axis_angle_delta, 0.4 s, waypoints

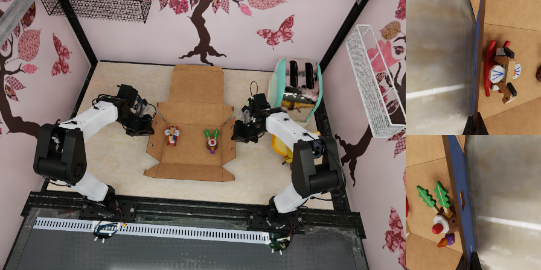R 291 -147 79, 13 48 -87, 0 -87 -49, 2. L 292 184 83, 13 -44 -89, 0 -89 45, 2. Camera -184 -35 915, 50 1 -87, 6 -100 2

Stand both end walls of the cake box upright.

right position: 0.3 1.7 1.2; rotation: -0.99 -0.09 -0.07 14.9; gripper: 0.0
left position: 0.5 -2.7 1.0; rotation: 1.00 -0.07 0.02 17.1; gripper: 0.0
